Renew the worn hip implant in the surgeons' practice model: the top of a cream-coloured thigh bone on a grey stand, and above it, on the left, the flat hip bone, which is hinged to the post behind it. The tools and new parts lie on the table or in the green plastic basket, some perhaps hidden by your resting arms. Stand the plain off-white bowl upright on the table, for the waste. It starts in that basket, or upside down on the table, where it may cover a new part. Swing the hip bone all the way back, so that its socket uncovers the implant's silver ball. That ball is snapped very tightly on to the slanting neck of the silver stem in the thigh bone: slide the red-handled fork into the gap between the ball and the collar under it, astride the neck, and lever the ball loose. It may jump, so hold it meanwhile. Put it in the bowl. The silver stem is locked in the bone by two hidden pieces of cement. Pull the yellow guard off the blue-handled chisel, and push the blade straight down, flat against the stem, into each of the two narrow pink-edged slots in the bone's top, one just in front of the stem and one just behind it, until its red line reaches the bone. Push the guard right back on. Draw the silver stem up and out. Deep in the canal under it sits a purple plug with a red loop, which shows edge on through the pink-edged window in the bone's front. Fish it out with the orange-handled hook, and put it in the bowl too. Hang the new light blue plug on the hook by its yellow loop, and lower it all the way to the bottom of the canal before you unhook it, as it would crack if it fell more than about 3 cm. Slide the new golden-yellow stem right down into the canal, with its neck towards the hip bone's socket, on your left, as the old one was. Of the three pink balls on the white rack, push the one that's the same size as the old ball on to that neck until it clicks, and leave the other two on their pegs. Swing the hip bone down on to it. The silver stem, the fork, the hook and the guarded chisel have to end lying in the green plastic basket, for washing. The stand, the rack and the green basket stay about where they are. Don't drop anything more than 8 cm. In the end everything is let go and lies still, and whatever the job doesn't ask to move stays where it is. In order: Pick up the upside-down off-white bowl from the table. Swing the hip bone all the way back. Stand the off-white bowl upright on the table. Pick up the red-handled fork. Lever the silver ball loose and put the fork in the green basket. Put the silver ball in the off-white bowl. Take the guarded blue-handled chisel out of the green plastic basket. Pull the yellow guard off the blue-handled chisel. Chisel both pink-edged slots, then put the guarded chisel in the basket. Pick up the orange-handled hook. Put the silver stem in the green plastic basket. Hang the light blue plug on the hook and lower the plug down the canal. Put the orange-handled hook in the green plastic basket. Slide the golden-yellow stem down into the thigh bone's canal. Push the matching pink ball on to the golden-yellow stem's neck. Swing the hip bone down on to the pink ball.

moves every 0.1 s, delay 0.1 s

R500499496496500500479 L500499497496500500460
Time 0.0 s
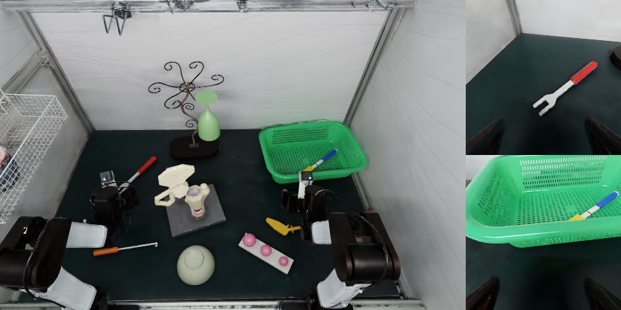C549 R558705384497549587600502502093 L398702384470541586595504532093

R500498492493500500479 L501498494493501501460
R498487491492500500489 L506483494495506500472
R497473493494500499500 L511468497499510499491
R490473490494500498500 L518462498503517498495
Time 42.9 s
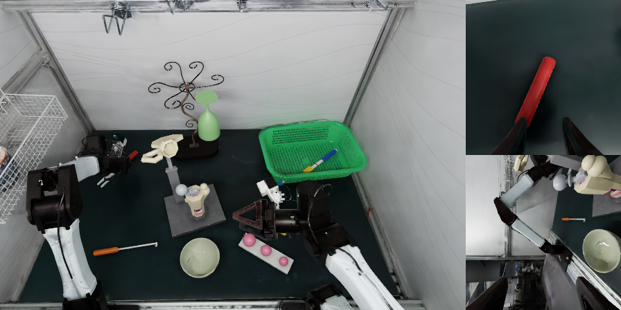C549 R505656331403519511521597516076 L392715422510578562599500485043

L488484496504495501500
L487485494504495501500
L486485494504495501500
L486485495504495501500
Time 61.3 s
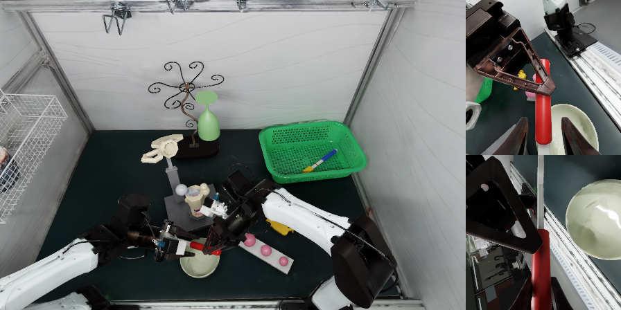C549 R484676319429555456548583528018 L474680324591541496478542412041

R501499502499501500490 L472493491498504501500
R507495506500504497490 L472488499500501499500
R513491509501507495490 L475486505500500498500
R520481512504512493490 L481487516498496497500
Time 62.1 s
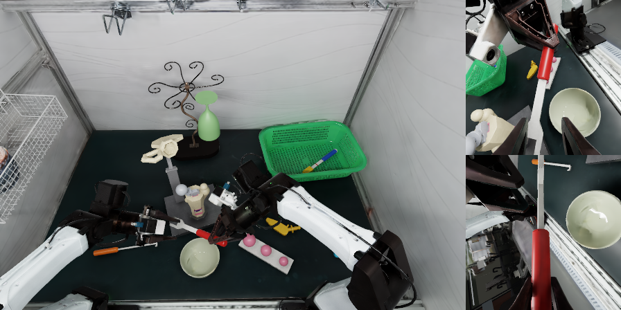C549 R488666322425558468552581527018 L462674333593538504488540409041

R523489512506516490490 L485488534495491493500
R519490514507515491490 L485490536494491493500
R514492517508514492490 L485491537492491493500
R511496519507512493490 L486492536492491493500
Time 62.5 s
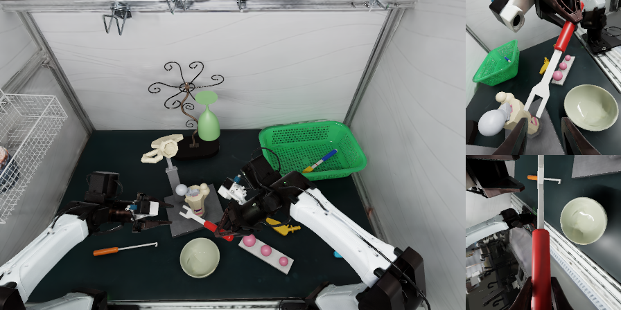C549 R492661325425563480559577526018 L457671345594533512500535406041

R509500516505510494490 L490493525494494494500
R506501517504508495490 L494496521494496494500
R504502516504507496490 L496497519494497495500
R502502517504506497490 L496499521494497495500
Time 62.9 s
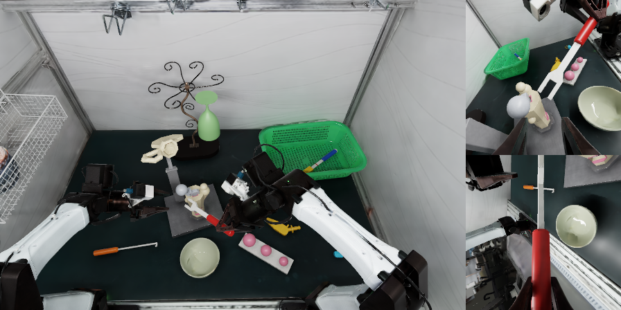C549 R493659328426566486562574524018 L453670354594529517509528405041

R501505517503506497490 L496499518495497496500
R501505517503505497490 L496499515496497496500
R501504517504505497490 L497498512496498497500
R500503516504504497490 L497499511496498497500
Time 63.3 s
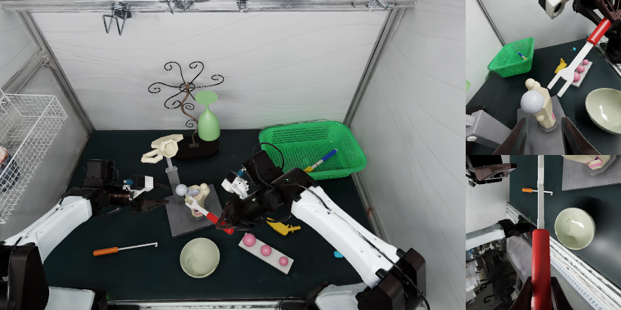C549 R493660329427567487564574523018 L452671359594527519512524404041

R499504515504504498490 L498500510496499498500
R499505514504504498490 L498502509496499498500
R498506513504503498490 L499503510496499498500
R499506512503503497490 L498502507497498498500
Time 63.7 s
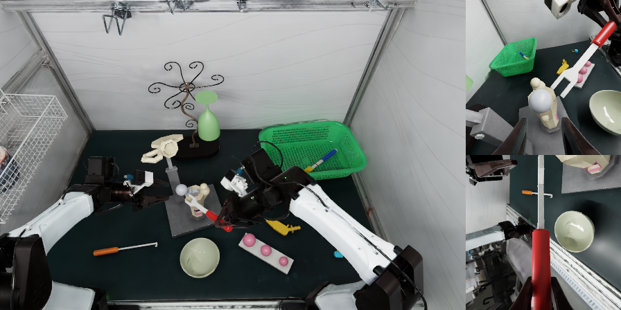C549 R492660331427567488564574523018 L452671362595526519513521403041

R500506512503503497490 L498501505498499499500
R501504511503504497490 L498500503
R502503510504503498490 L498500501
R502502509504503498490 L498501500
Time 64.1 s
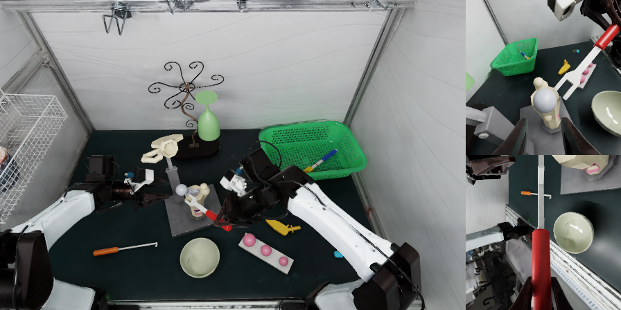C549 R492661331427568488564573522018 L452671363595526519514521403041

R501502509504503498490 L498502500
R501502508503503499490 L499502500
R501501506502502499490
R501501504
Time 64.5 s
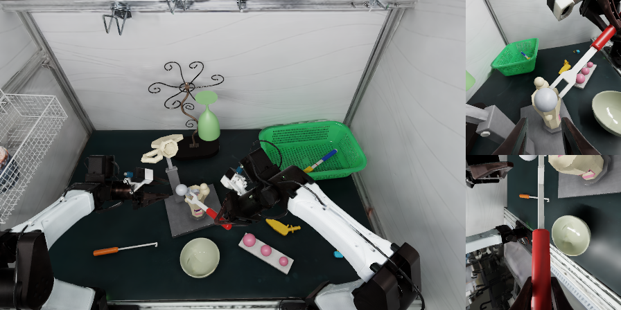C549 R492661333428569491566572523018 L452671364595525519514520403041

hold
hold
hold
hold
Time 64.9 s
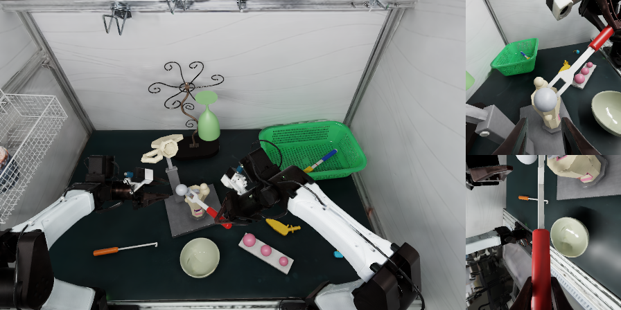C549 R492661333428569492566571524018 L452671363595525519514520403041

R501503502503499496490 L500501500499499500516
R502506506506498491490 L500501500499499500516
R499504507507497491490 L502500501500499499509
R496503504507495492490 L504499503
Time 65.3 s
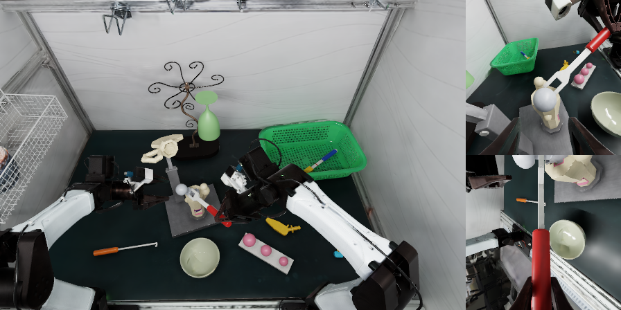C549 R492662335430572494568569525018 L452671364595525519515518403056

R494504507506496495490 L512502503
R494504508505497497490 L518506501
R494505508504498499490 L516508500
R492506510504498499490 L515508502
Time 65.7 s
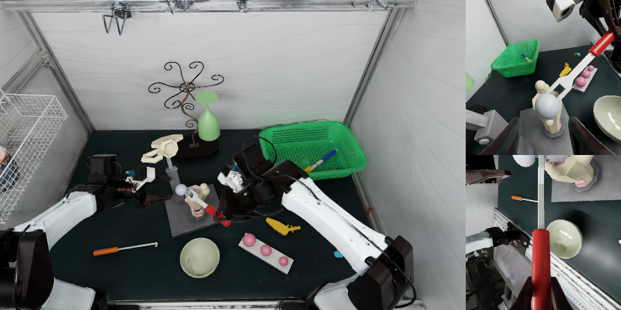C549 R491661335434575494571565528018 L455671364596523518514518403057

R491507512504498499490 L513507505501497501500
R490508513504498499490 L514508505501497501500
R489509513505498500490 L512509504
R488510515505498500490 L510507505501498502500
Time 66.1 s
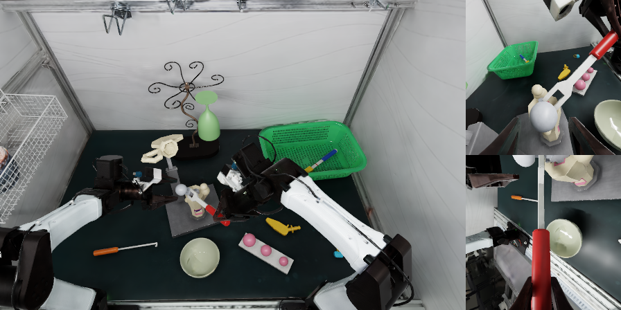C549 R491661335435575493571564527018 L459672364596523518515517403057

R486511518505498500490 L510506505501498502500
R485512520505498500490 L510507504
R484512521506499501490 L508506503
R484512523507499501490 L506505502502498502500
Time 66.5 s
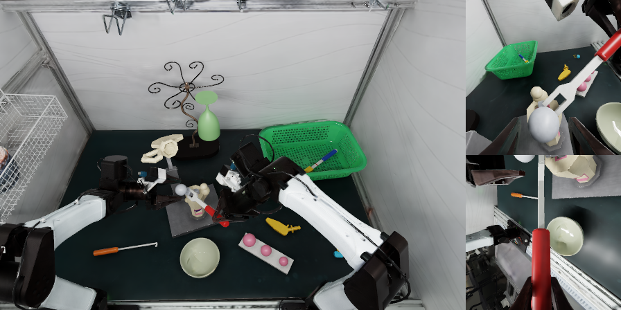C549 R490661334435575490571565526018 L461673365596523518514517402057

R485511524509500501490 L504505501
R486510526509500501490 L503506501
R487509527510501501490 L502506501
R487508527511501502490 L502506501
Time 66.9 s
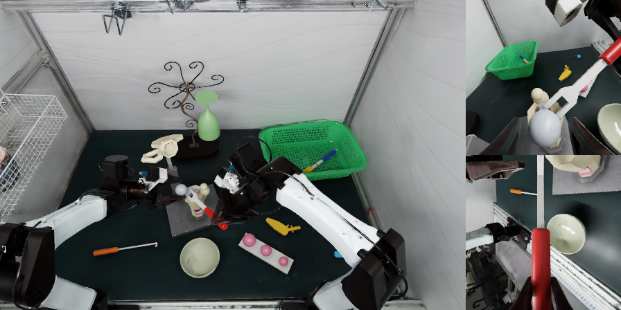C549 R490662333436576487571565525018 L461673365596523518515517403057

R487508527511501502490 L502506501
R487508527511501502490 L502505500
R488508527511501502490 L501503501
R487507527511501502490
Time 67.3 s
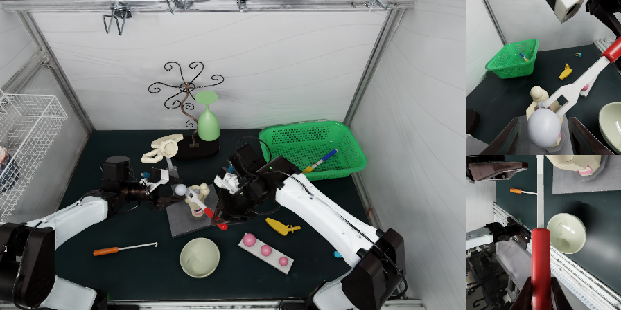C549 R490662333436576486571565525018 L462674365595524519515518403057

R487507527511501502490
R487508527511501502490
R487507527511501502490
R487508527511501502490
R487508527511501502490
R500500500500500500490
L500500500
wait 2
R501501500 L500500500500500500460
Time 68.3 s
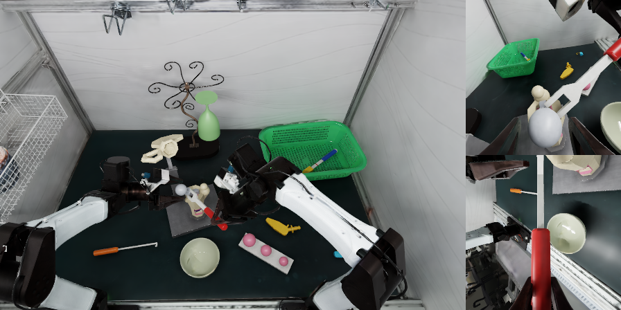C549 R490662333436576486571565525018 L462675365595524520516518403057

R501501499 L500500500500500500460
R503500499 L500500500500500500462
R505500499500499500490 L500500500500500500466
R506499499500498500490 L500500500500500500466
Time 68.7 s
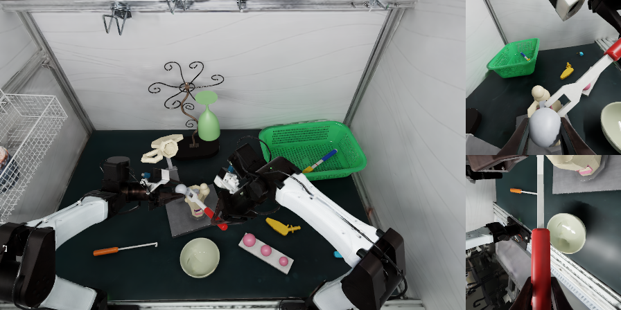C549 R490662333436576486571565525018 L462675365595524520516518403035

R506499499500497500490 L500500500500500500466
R506498500500496500490
R505498500499495500490
R504498500499495500490
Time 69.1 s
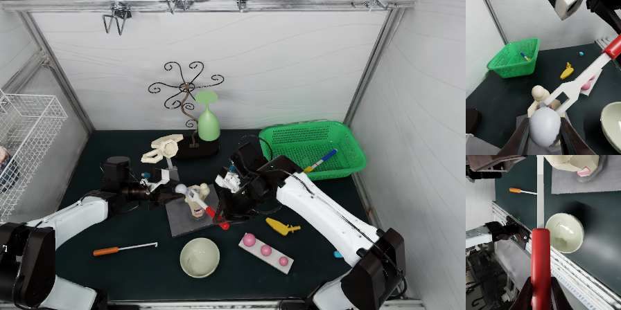C549 R491662334436576486571565527018 L462675365595524520516519403035

R504498500499496501490
R503499500499497501490
R502498501
R501498501
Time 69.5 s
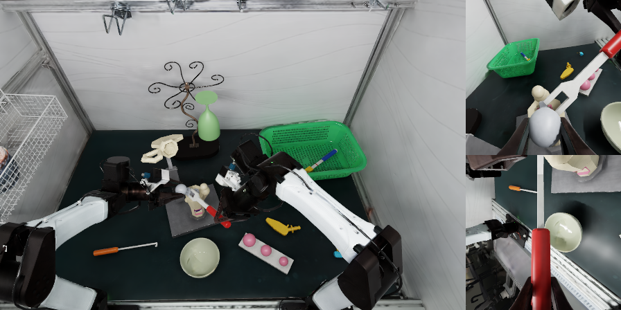C549 R492662334437576484571565528018 L462675365595524520516519403035

hold
hold
hold
hold
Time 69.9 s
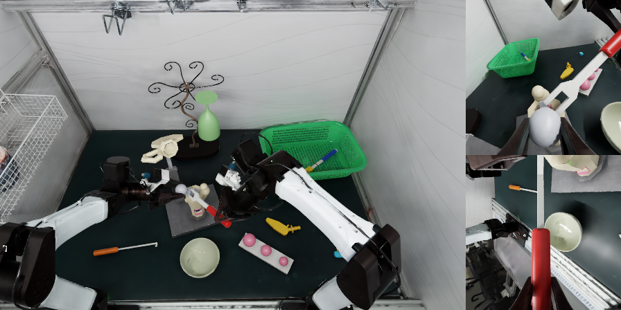C549 R492662334437576483571565528018 L462675365595524520516519403035

hold
hold
hold
hold
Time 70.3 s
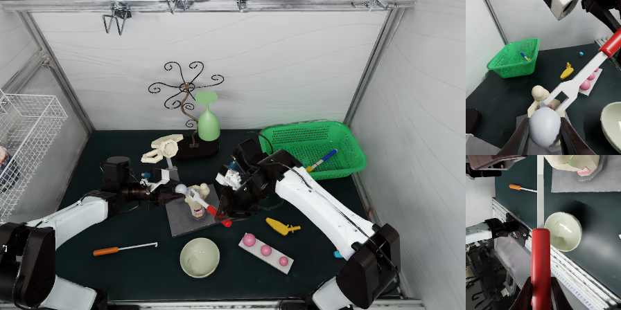C549 R492662335437576483570565528018 L462675365595524520516519403035

hold
R499499498
R498498497499500502490
R498498496
R497498495
R498498495
R499499496
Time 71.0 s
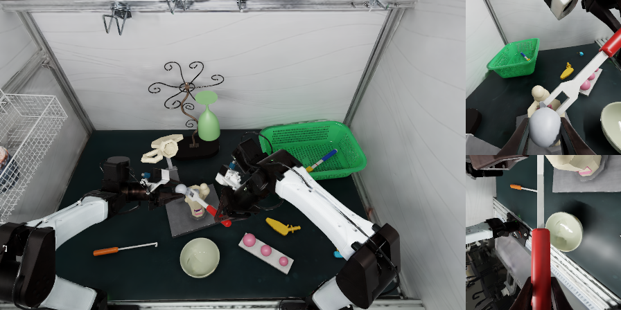C549 R492662335436575482570566528018 L462675365595524520516519403035

R499499496
R499499496
R499499496
R499499497
R500499497
R500500497
R500500497
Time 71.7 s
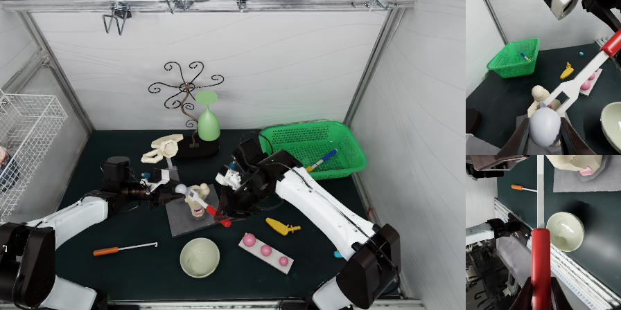C549 R491661335435574483569567528018 L462675365595524520516519403035

R501500497
R501501497
R502502497
R502502497
R502502497
R502502498
R501502498
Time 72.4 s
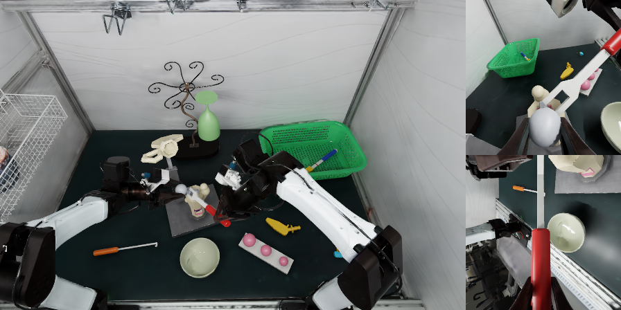C549 R491661334435574483569567528018 L462675365595524520516519403035

R501501498
hold
hold
hold
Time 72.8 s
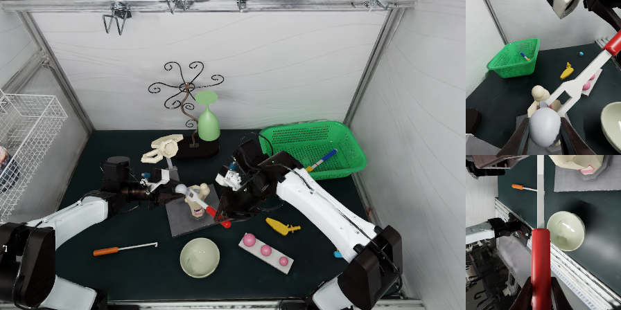C549 R491661334435574482569567528018 L462675365595524520516519403035

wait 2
R499500502499500501490
R499500503499500502490
R498501505
R497502507
R495503508
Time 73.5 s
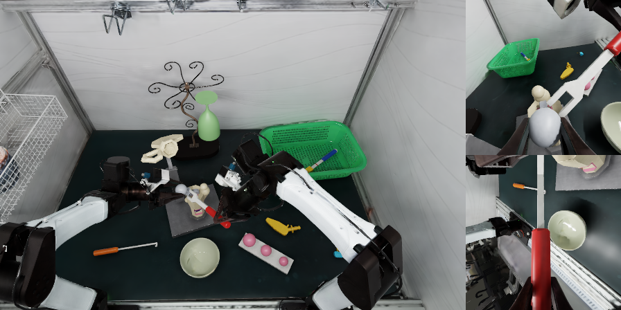C549 R491661333435574481569568527018 L462675365595524520516519403035

R494504509
R492505511
R491505513
R490505515
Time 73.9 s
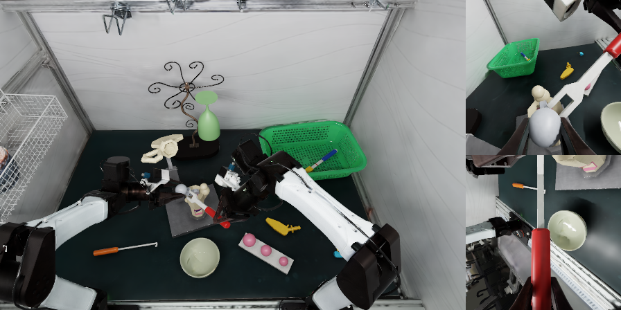C549 R491662334435574481569568527018 L462675365595524520516519403035

R489504516
R491503515
R491503515
R489505517
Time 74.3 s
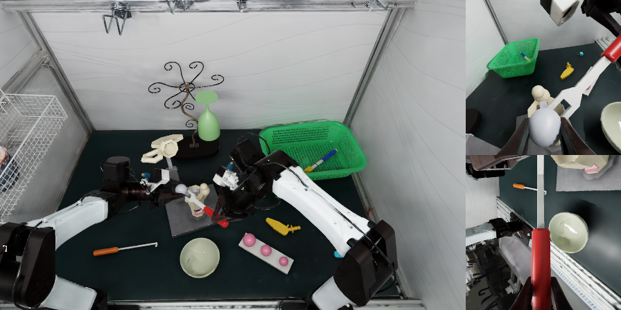C549 R490662335435573480568568526018 L462675365595524520516519403035

R489506518
R488507519
R487508520
R488508521503500501490
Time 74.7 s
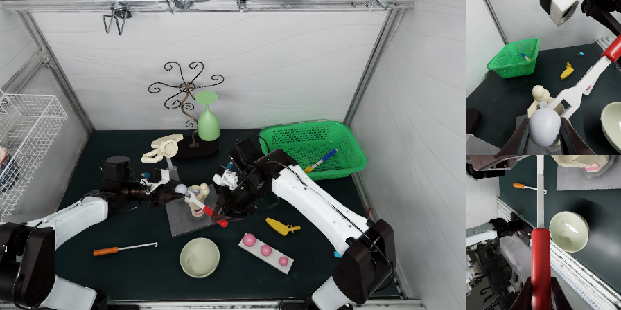C549 R489662334435573478568569525018 L462675365595524520516519403035

R488508521504500501490
R488508521505500501490
R489508522506500501490
R489508522506500501490
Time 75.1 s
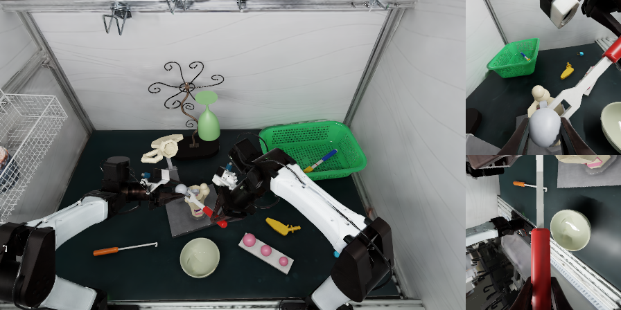C549 R489662334435572477568569523018 L462675365595524520516519403035

R489508522506500501490
R489508522506500501490
R489508522506500501490
R489508522506500501490
R489508522506500501490
R489508522506500501490
R489508522506500501490
R489508522506500501490
R500500500500500500490
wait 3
R500500502
R501500502500500501490
R502500502
R504500502500500502490
R504500501
R505500502
R505499504
R505498504
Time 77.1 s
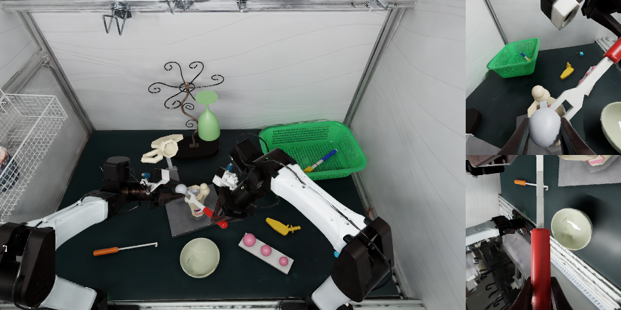C549 R489662334434571476567570523018 L462675365595524520516519403035

R504498504
R504498504
R503498505
R503498505
